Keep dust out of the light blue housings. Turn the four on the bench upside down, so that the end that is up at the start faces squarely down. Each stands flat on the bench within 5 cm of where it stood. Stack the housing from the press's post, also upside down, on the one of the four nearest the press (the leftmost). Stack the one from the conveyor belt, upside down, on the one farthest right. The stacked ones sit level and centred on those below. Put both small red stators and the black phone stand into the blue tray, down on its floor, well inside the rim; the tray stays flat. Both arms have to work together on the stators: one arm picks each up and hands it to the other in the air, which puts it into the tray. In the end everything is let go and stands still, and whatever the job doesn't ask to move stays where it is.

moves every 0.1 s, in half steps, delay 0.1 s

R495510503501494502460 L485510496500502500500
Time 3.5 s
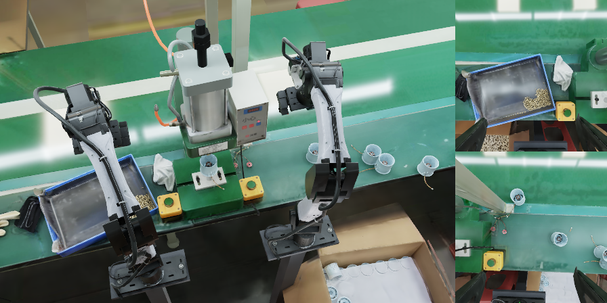C556 R551731447486589543596501528092 L420729413487588547597501525092

R493520504501488502460 L468518489500504500500
R486534507503478505471 L449530482502508499500
R481538508506472508489 L443534481504514499500
R478538505508470510495 L447534482507518498500
R475536502509466513500 L450532485509522498500
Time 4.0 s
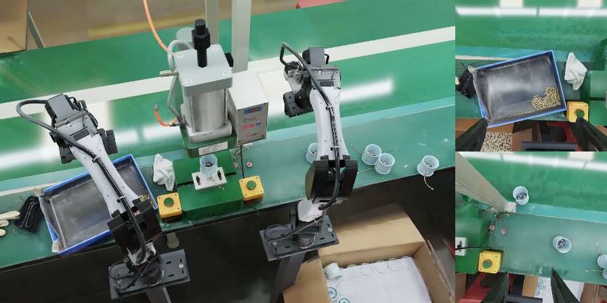C556 R549739449481589541593502538042 L409735409486589544596501528092

R473536501509464513500 L448536484509524498500
R473536501509464513500 L444540485509526498500
R478520498510474511500 L466528495507522498500
R477520500510474511500 L466528495508522500500
R477524502511472511500 L456530493510520501500
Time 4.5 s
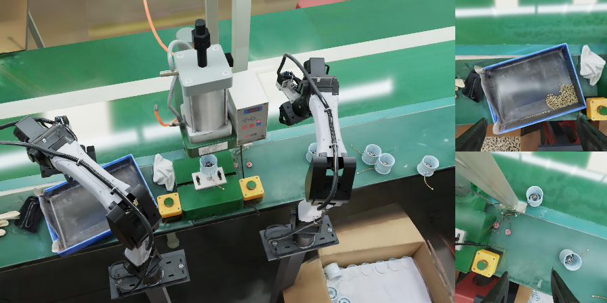C556 R546748451469587539584505554042 L397743404490588546598500521092

R475536502509468513500 L442540483511520499500
R480524499508474510500 L463530492509518498500
R479526501510474511500 L465528493511518499500
R476534506509472513500 L457528491512518501500
R474546504507468512500 L442542483513518499500
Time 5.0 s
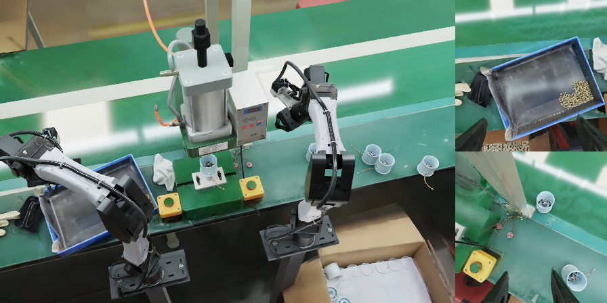C556 R542755452460584537574506567042 L387749400493587549599499515092

R479530501505474512500 L463532492511516499500
R481534501505474512500 L463530492511516499500
R480538505507472512500 L455530490512516501500
R476550504507468514500 L439540482514516502500
R482536499503476511500 L455524492512514503500
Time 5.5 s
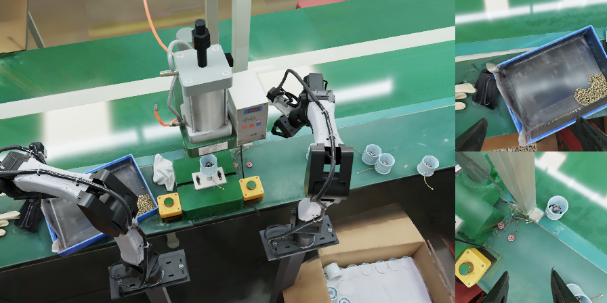C556 R539764453450581532561506579042 L377759395499586550600496509092

R480534497505474512500 L455518492513516506500
R477536500509472513500 L444516492517516507500
R475552500509468515500 L428526483517514507500
R480536497505476514500 L444512493514512508500
R479534494505476514500 L446510494516514510500
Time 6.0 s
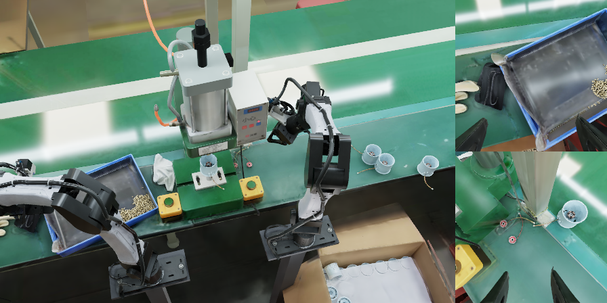C556 R536774453442578525546506588042 L368769389505585552600493503092

R476536496509474515500 L436512491517514513500
R472552490509470515500 L426526483518514511500
R478536490505476514500 L445518490514510508500
R473534485505476514500 L446516492516512510500
R467538483509472515500 L436518491518514511500
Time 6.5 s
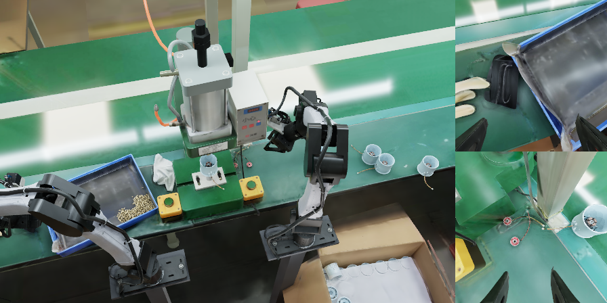C556 R533783452436574518532506594042 L358777385507583555600493497092

R464548478507470514500 L429528486518512509500
R470536480505476514500 L447524488514510508500
R468526479507478512500 L460516496514510508500
R470520482507480512500 L461508500514512508500
R468522479503482511500 L461512500515510506500
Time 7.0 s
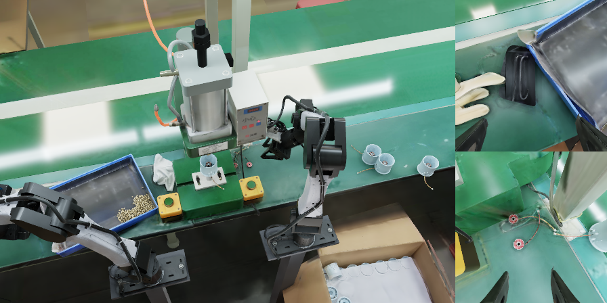C556 R530791449431571512519503598042 L349784382509581558599496490092

R472520480501484511500 L465514499515508506500
R474516483501486511500 L471508499515506506500
R477512486501490511500 L475500502513506506500
R478510490502492509500 L480498505511504505500
R479510492500496508500 L485500510511502505500
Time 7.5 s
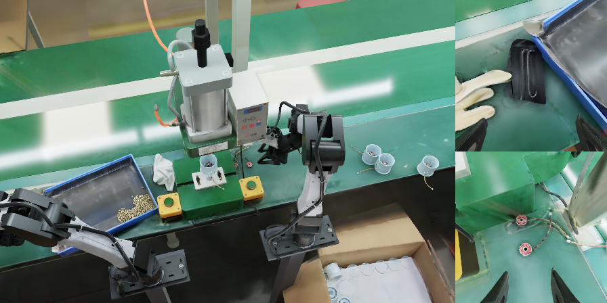C556 R527796447429570508511501599042 L345789381511579560599497485092

R479512492498496508500 L488502513511500505500
R478514490496498507500 L490506516510500503500
R480512491496498507500 L496508515508500500500
R482506491494500509500 L501508513509500498500
R486502492494500509500 L501508511509498496500
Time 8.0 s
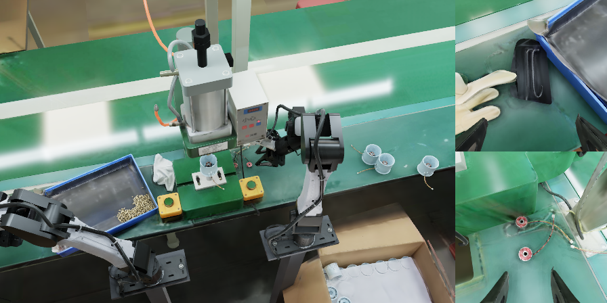C556 R525798447428569508509499600042 L343789381509579560599500485092

R487500493496500507500 L503506511509498496500
R487498493496500507500 L501504511509498496500
R487498493496500507500 L503504511509500496500
R489498493496500507500 L501504511507500498500
R493498496 L500504506
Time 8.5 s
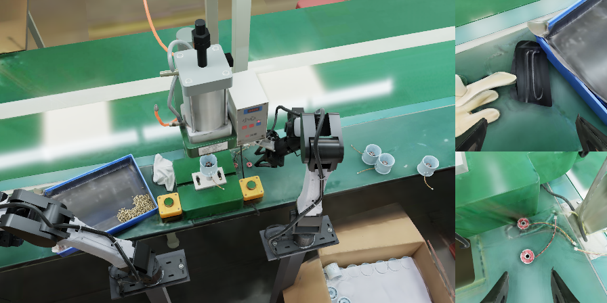C556 R524798446427568507510500600042 L343790382510578562599500485092

R497500497
hold
hold
hold
hold
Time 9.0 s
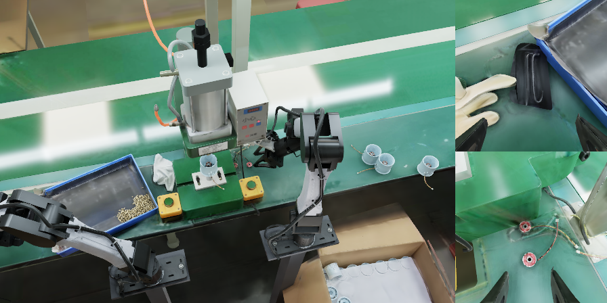C556 R523798446426567506510502600042 L344790382510577563599499485092

R491514502 L500518506500496500494
R481528501 L502534515500494500494
R481530495 L508544523499492496500
R487524493494502498500 L509540529499492496500
R492516498 L509532529499492496500
R496510501 L509522521500492494500
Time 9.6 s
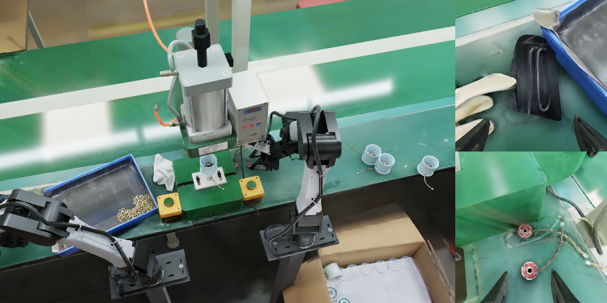C556 R520802446425566506509500600042 L343799385506577564599502488086

R496512499 L506516516499492496500
R496514499 L502514515501494498500
R498514499 L505510514
R500510500 L505508514
R502506501 L503510513501496498500
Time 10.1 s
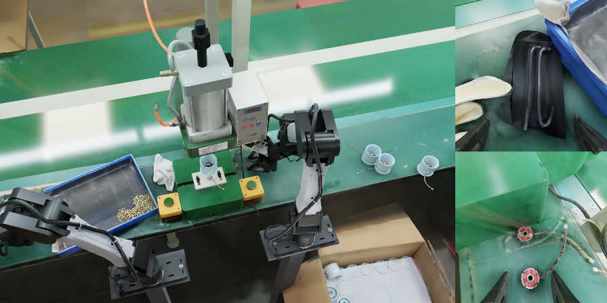C556 R519805446425566506509501600042 L344804387505577564600500492086

R504504501 L503510513
R504504501 L507510514
R504504501 L505510514
R504504501 L505508512
R504504501 L504504509
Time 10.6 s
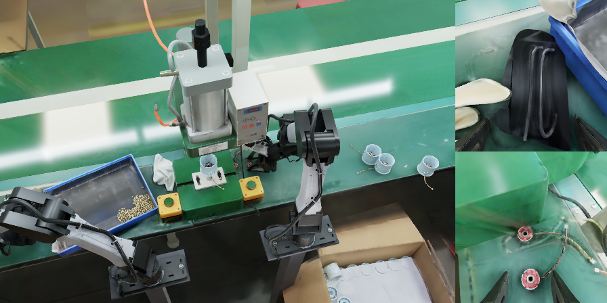C556 R518805446425566506509502600042 L344806389504577564600500494086

R504502501 L504502507
L502502507
L504502507
L504502507
L503502505
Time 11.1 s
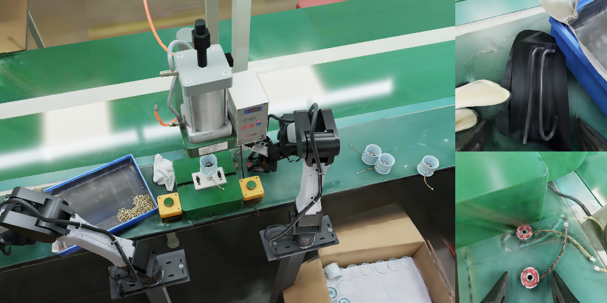C556 R519805446426567506510501600042 L344806389504576564600500494086

L501502502
hold
hold
R500500500500500500460 L500502500498498499460
R500500500500500500460 L500502500498498499460
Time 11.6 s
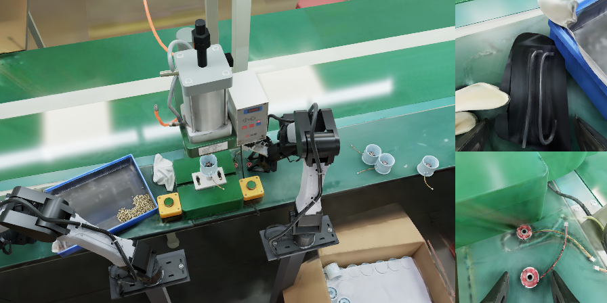C556 R519805446426567506510501600030 L344806390504576565600500494076

R500500500500500500482 L502502499498500499460
R500500500500500500483 L501502496498500499460
R500500500500500500483 L501502496498500499460
L501502496498500499460
R506490500 L496486493493500502490
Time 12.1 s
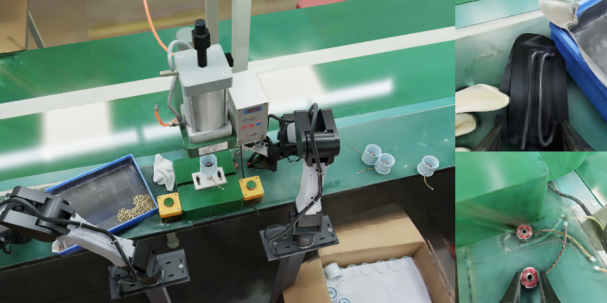C556 R519805446426567506510501600018 L344806390504576565600500494054

R513478499 L490468491488500505490
R520462503 L489462489486500507490
R527444513510500501490 L484456490483500510490
R525440529518500501490 L483450487482502512490
R520444534520498501490 L481444485482502514490
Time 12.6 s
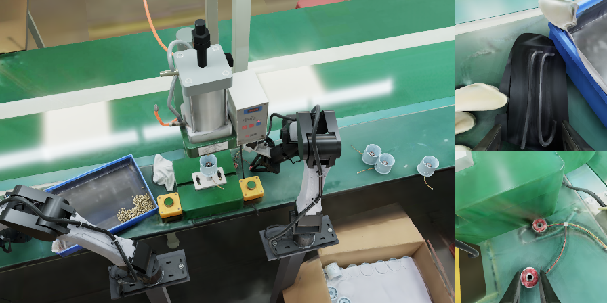C556 R521803441426568501510510599018 L345805390506579561600496495054

R511460528518498501490 L476438473483502516490
R508472525516498500490 L470432465487502519490
R505476522514500502490 L467422467492502521490
R505476522512500501490 L464416472498504524490
R505476522512500501490 L461412475502502523490
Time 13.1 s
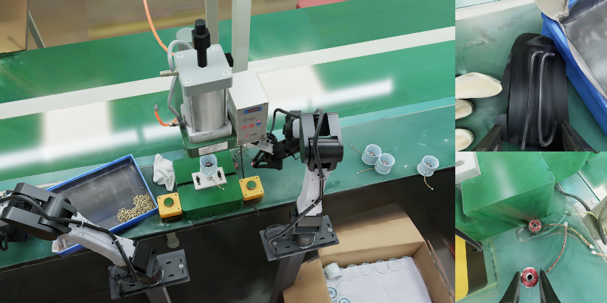C556 R523799443426568502509507599018 L346803386509584553600493494054

R505476522512500501490 L461410483504502524490
R503480519510500501490 L462412488506500524490
R503488511506500502490 L465416491507500522490
R501496504 L467416491507500520490
L467416491507500520490
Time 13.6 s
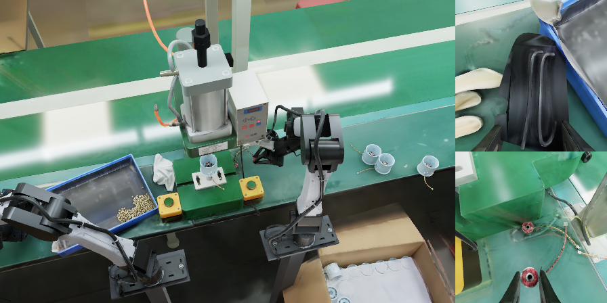C556 R524797445426567505509502600018 L346798385510585552600492494054

L467418491507500520490
L467424493508500523490
L467430493508500523490
L469434494508500523490
L469434494507500522490
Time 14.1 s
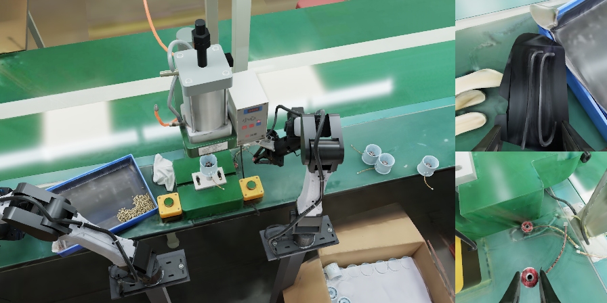C556 R524797445426567505509502600018 L345796384510585552599492493054

L469434494507498520490
L469434494507498520490
L474442495508500519490
L487462501507500512490
L497486503
L503502503
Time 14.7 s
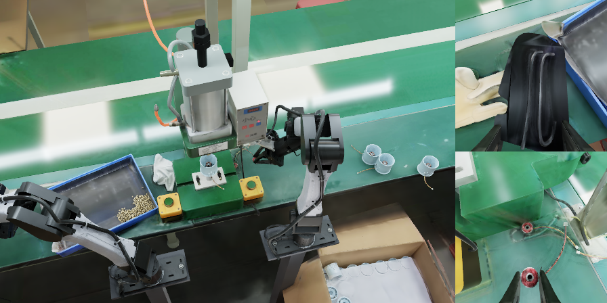C556 R523797445426567505509502600018 L341787383501584554600503494054

L504506501
L502506501
L504508499
L502508499
L504508499
L504508499
L504508499
L504508499
L504508499
L502506501
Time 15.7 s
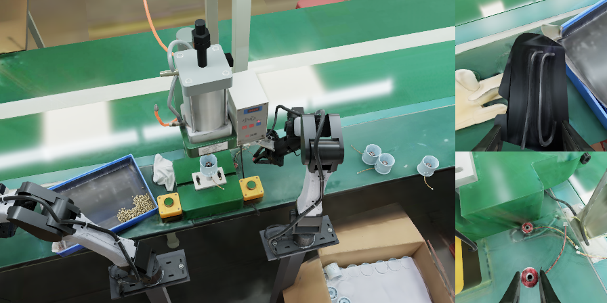C556 R523797445426567505509502600018 L341786384501584555600503494054

L502504501
L500504500
L500504500
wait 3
R503488497496504501490 L514488504501504498490
R506476493493510504490 L528472510502508499490
R511462490488516507490 L551464520504514499490
R511448489487520509490 L568456530507520504490
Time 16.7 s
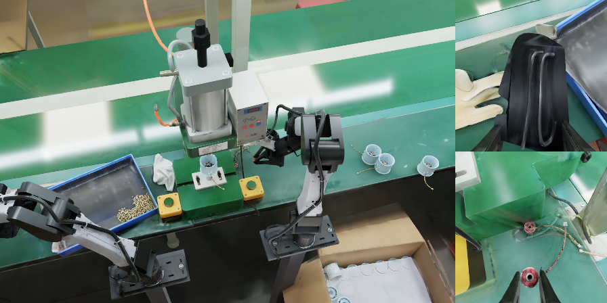C556 R524795444426567505511505599018 L344787383505584555600499493054

R510442486487522511490 L577450537509524506490
R506458493492516508490 L555456535508522508490
R505462489489518510490 L556472540507522506490
R503460480485520510490 L568486541505524503490
R505452472482522512490 L583490545505528503490
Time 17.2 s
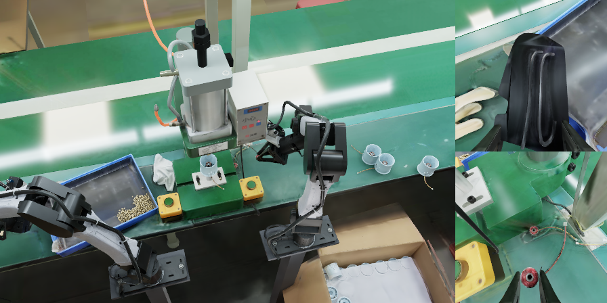C556 R526787442423563508522515596018 L357783387512582557598498483054

R502464476487518509490 L562484539507522506490
R500474469483518510490 L556486538506522508490
R497478458479520511490 L562494539507522506490
R495478447474522512490 L579500544507526504490
R495484457479518511490 L561494537507522506490
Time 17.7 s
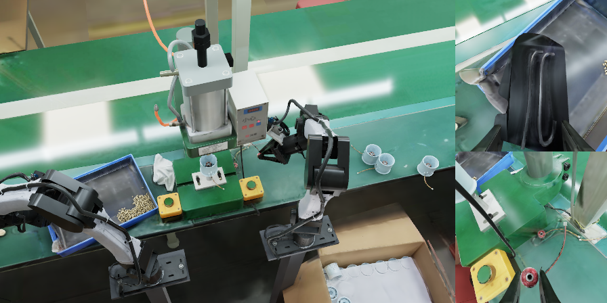C556 R526779437421560512532524592018 L372784394521580556595496470054

R491490456479518511490 L559494536507522506490
R487494449474518512490 L565498538507524506490
R480492441472520513490 L579504544505526503490
R484494452476516512490 L561500535505520503490
R478498451474516512490 L557502534507520504490
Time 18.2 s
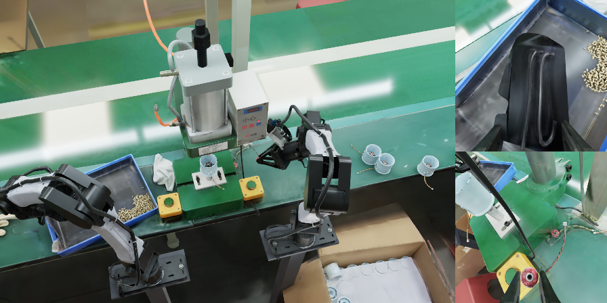C556 R525774430419556516541535584018 L386787400530579554590496457054

R471500447472516513490 L563508537507522504490
R464500439469518515490 L578512543508526502490
R473500454472516511490 L561506537506522502490
R469502446465516514490 L547520533506520502490
R462502440460518516490 L538538535505520503490
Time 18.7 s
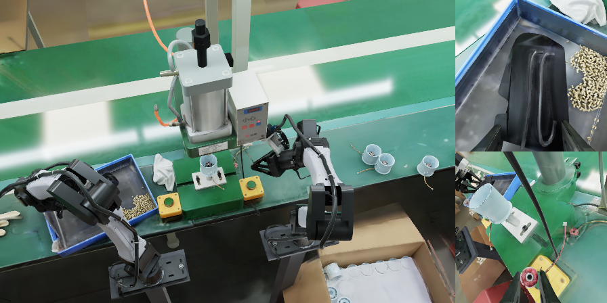C556 R520771422417552519546546576018 L398791406537578551583497445054

R466504441463518515490 L537540531504518501490
R464498439456522517490 L530544518501512496490
R461496436451524520490 L518548509501506496490
R458496431443528520490 L513548506
R463494436439532521490 L514542504499504496490
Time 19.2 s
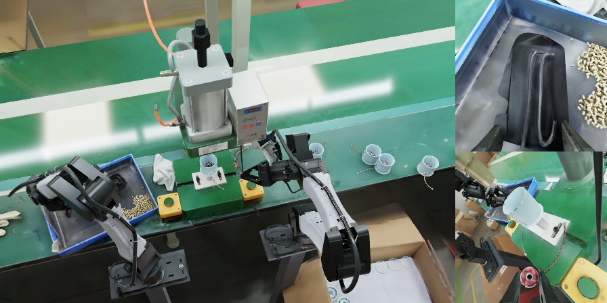C556 R511766409411542517542561567018 L401799410538577551580501440054

R469496446433536518490 L514526504499504496490
R475498460434540516490 L511514505
R487510488448538509490 L511508507
R493512502452540508490 L511506507
R493512504459536508490 L511506507
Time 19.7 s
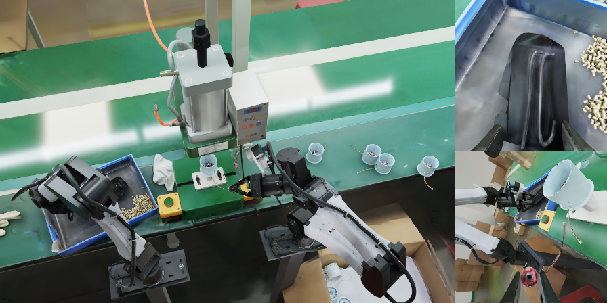C556 R503759395406533513535583543018 L402803410538577550580500440054

R492506500466532510490 L511506505
R492508506468534510490 L509506504
R494512513471534509490 L506504502
R497514520476534506490
R495518528483530502490
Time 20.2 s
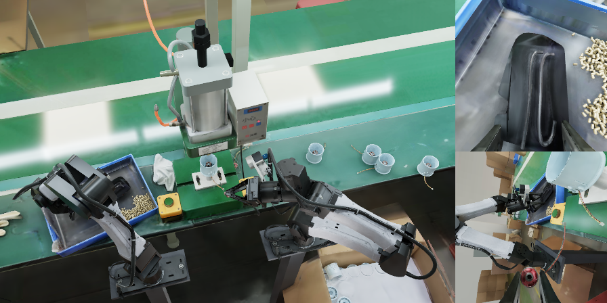C556 R501757390405528514530593523018 L403804411540577550579499439054

R492520531492524500490
R488526530497520497490
R486534523498514493490
R489534518498512493490
R496532515498510493490
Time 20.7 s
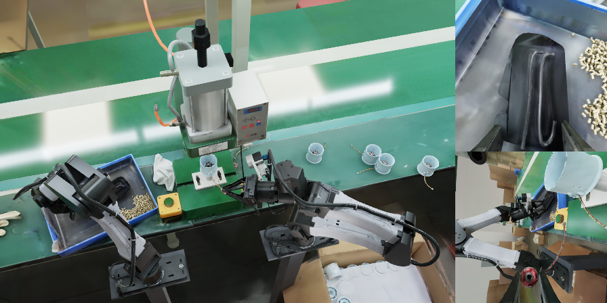C556 R498756392405525520528595516018 L403804411540577550579499438054

R498528514500510494490
R498526514500508494490
R499526512500508494490
R499526512500508494490
R501522511500506494490
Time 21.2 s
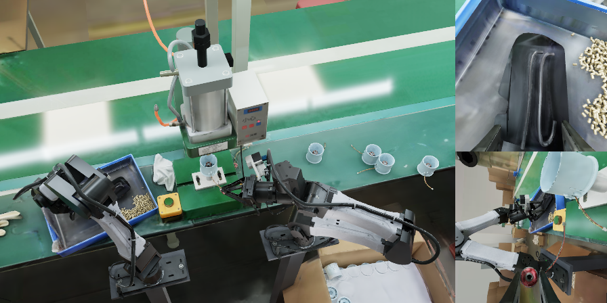C556 R498758393406526522529594515018 L403804411540577550579499438054

R500512508
R501504504
hold
hold
hold
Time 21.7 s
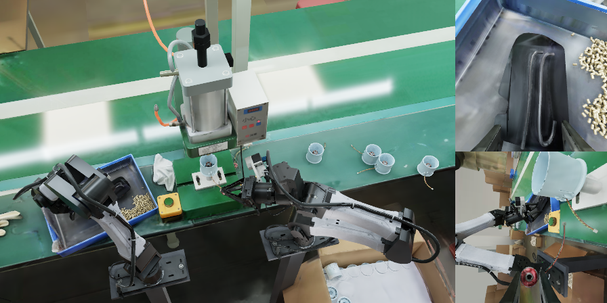C556 R498760393407528523532594514018 L403804411540577550579499438054

L500504500
L500510500
L500508500500500500531
L500504500498500499531
L500500500500500500524
hold
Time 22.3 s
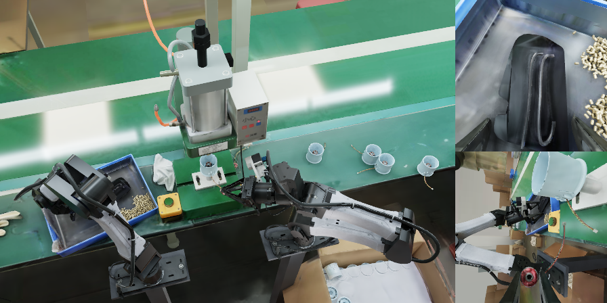C556 R498760393407528523532594514018 L403805411540577550579499438083

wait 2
L494486492
L487470486
L478450482
L459430483504500509500
L467414485509500513460
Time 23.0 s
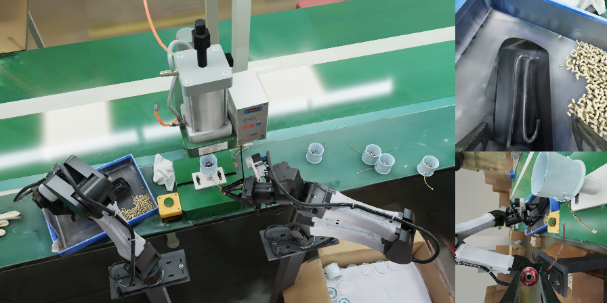C556 R498760394407528523532594514018 L406802408546576547578492437083

L488406484513500514460
L520418489513502512480
L541434494514502508500
L566450493512502501500
L553468493507500498500
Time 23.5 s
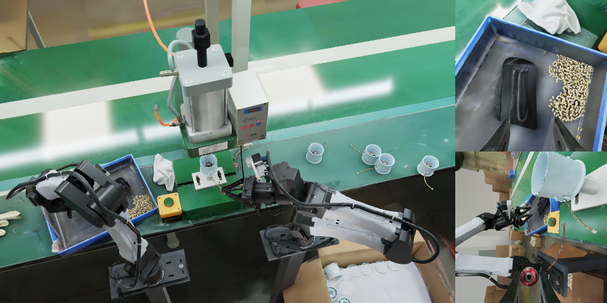C556 R498760394407528523532594514018 L409789405544574551577498436042

L557470496507500496500
L566470495506500493500
L583466493506500493500
L557470496505498495500
L557472494503496495500
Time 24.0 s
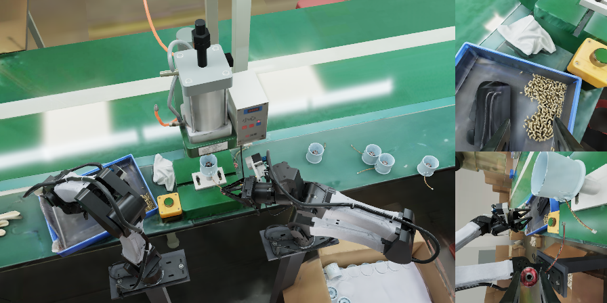C556 R498760394407528523532594514018 L423784404547571553575500434042

L566474493504498491500
L583470491504500491500
L557474494504498493500
L558476491503496490500
L568476487503496488500
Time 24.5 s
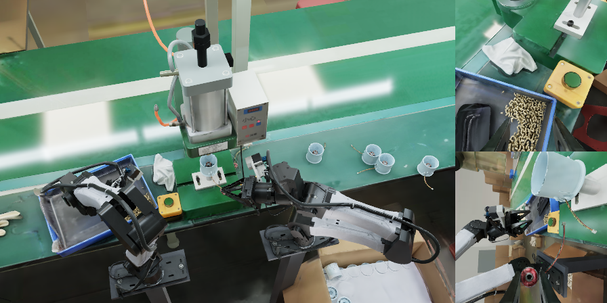C556 R498760394407528523532594514018 L436780403550567554573501432042

L583472485503498488500
L558476491503498490500
L557476488500496485500
L566478484500498484500
L579472482504500485500
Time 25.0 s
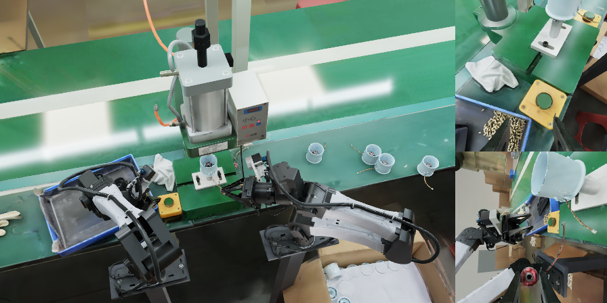C556 R498760394407528523532594514018 L450776400555563555571500429042

L553476487501496488500
L552476485498496485500
L559474480498498483500
L573472474501500482500
L550476482500496485500
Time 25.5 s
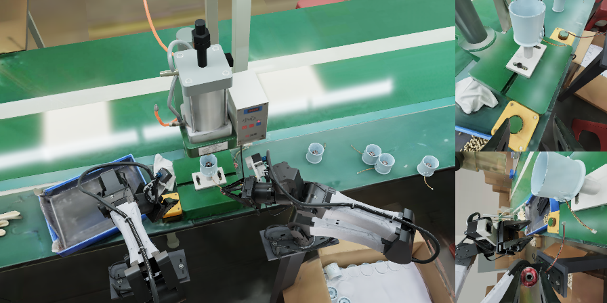C556 R498760394407528523532594514018 L464771396561557555566501425042

L549476478495496480500
L555478473495498480500
L565470465499500479500
L539482477494494484500
L532488481488490482500
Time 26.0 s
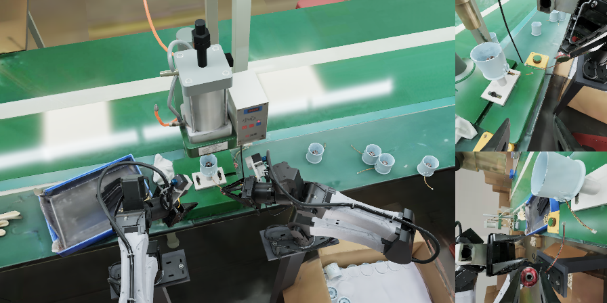C556 R498760394407528523532594514018 L479764390572545553558502419042

L530490487492490483500
L535486484498492483500
L523490492495488486500
L514498508492482490500
L509500521493480494500
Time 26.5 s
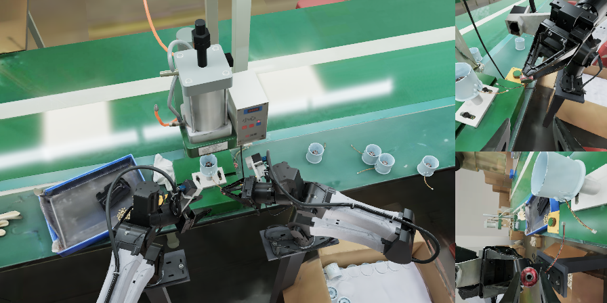C556 R498760394407528523532594514018 L489760385581536547552497414042

L504502524495480497500
L500504525496480499500
L496506524496482501500
L496508524496484501500
L498506524498486501500
